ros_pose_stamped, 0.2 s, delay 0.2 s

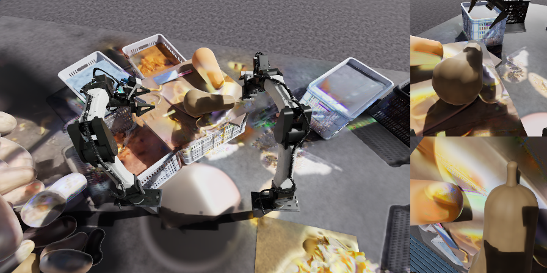R 524 -164 526, 47 38 -80, -84 -8 -54, 93. L 369 259 614, 34 -89 -29, -93 -36 1, 94. Camera -193 -1 1268, 50 2 -87, 3 -100 0
right_pose: {position: {x: 0.5241, y: -0.1643, z: 0.5260}, orientation: {x: -0.732, y: 0.602, z: -0.067, w: 0.312}}
right_gripper: {position: 0.0933}
left_pose: {position: {x: 0.3689, y: 0.2592, z: 0.6137}, orientation: {x: 0.666, y: -0.452, z: 0.487, w: 0.340}}
left_gripper: {position: 0.0940}

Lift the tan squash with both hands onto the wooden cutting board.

right_pose: {position: {x: 0.5236, y: -0.1651, z: 0.5197}, orientation: {x: -0.733, y: 0.606, z: -0.061, w: 0.304}}
right_gripper: {position: 0.0940}
left_pose: {position: {x: 0.3689, y: 0.2591, z: 0.6138}, orientation: {x: 0.665, y: -0.451, z: 0.487, w: 0.341}}
